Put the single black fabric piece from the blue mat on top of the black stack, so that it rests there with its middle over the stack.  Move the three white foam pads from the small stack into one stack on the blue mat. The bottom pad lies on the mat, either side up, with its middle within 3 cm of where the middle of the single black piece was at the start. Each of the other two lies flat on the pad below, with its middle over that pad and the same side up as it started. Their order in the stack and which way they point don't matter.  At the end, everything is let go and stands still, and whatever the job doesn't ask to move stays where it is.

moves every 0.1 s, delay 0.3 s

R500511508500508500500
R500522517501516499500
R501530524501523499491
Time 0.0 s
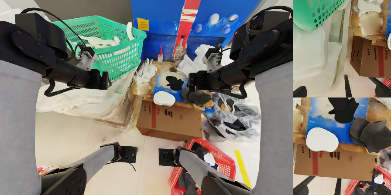C559 R552575306502589545600501495092 L444571309502587549600500495092

R502527529504527498491
R507524533506530497490
R508526535506531496495
R508528534506531496492
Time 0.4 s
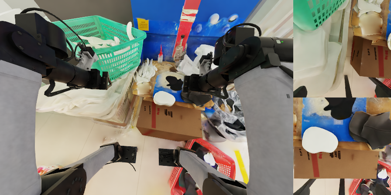C559 R550584309506591541599501483086 L444571309502587549600500495092

R508528533506532496495
R508527532507532496492
R507527532507532496495
R507528531506532496492
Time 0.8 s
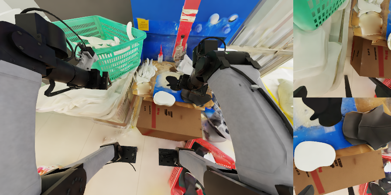C559 R550594317520590538591498458076 L444571309502587549600500495092

R506529530506531496495
R506528529505531496492
R506524530507531496494
R505520532508531495492
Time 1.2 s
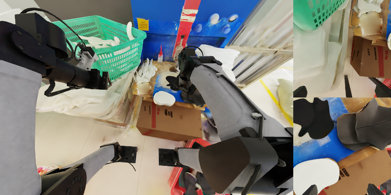C559 R550605326532589531575496435067 L444571309502587549600500495092

R505519532508531495495
R504520530507530495492
R504523526505530495495
R504522521503528495492
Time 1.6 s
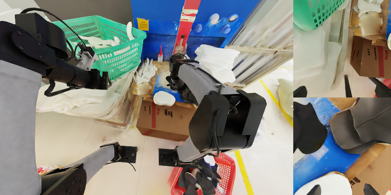C559 R551617334542588521554494416058 L444571309502587549600500495092

R504520514500525495495
R504516506498522495500
R504508498497515495500
R504506494496512495495
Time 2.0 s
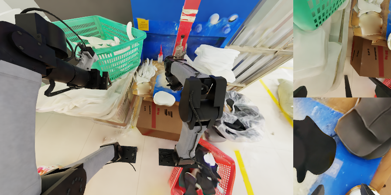C559 R551626345548587515529501404049 L444571309502587549600500495092

R503505494495510495495
R503506497495509495500
R502507496494508495500
R503507493493507496500
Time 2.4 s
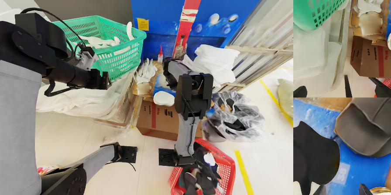C559 R551631349550586509513503401044 L444571309502587549600500495092

R503505493493507496500
R503505492493506495500
R503505491493506495500
R503504489493504495500
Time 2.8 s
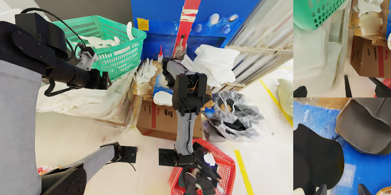C559 R551633352551586506505504400043 L444571309502587549600500495092

R503501488493502496500
R503499488493500496500
R502498489493500496500
R502498489493500496500
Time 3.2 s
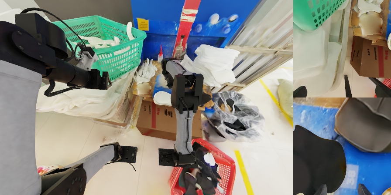C559 R551635353551586504499504400043 L444571309502587549600500495092

R503498489493500496500
R502499490493499496500
R502501491494499497500
R501501493496500498500
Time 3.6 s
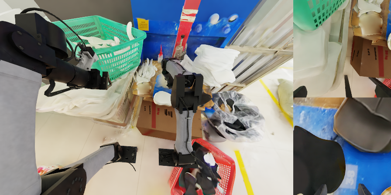C559 R551635352552586503499504400043 L444571309502587549600500495092

R501500496
hold
hold
hold
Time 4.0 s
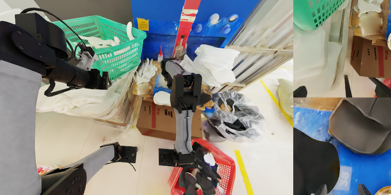C559 R551635350554584499499499400043 L444571309502587549600500495092

hold
R502509505
R504515507500499501500
R506519509
R506518510
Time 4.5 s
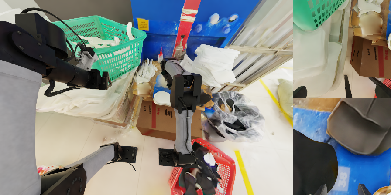C559 R551635350554584498499498400043 L444571309502587549600500495092

R504515511503498501500
R504512511504499501500
R505512510504499501500
R505514507
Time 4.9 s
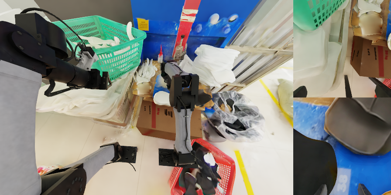C559 R551640350555584496500495400043 L444571309502587549600500495092

R505516505
R506518503
R506517502
R505514502
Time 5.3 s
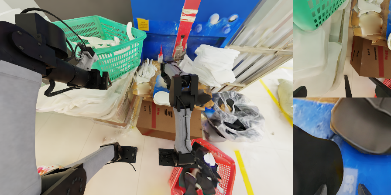C559 R551641352554584499500498400043 L444571309502587549600500495092

R506511501
R506509501
R506509501
R506507501
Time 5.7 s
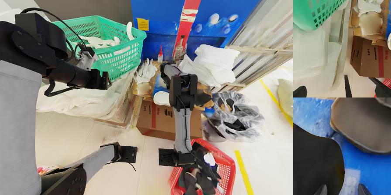C559 R551643352554584499500498400043 L444571309502587549600500495092

R505506501
R503503501
R502503501
R502503501
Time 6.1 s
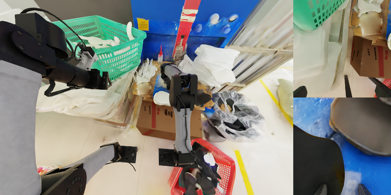C559 R552645352554584499501498400043 L444571309502587549600500495092

R502503501500500501460
R502503501500501501460
R501503496498501501480
R499503495498500502492
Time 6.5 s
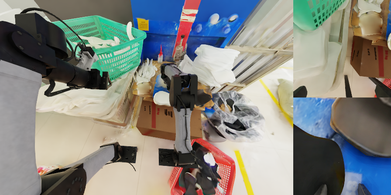C559 R552645353555584500501499400032 L444571309502587549600500495092

R498503495498500502492
R497503496498500502492
R497492494498496502492
R498481492498491502492
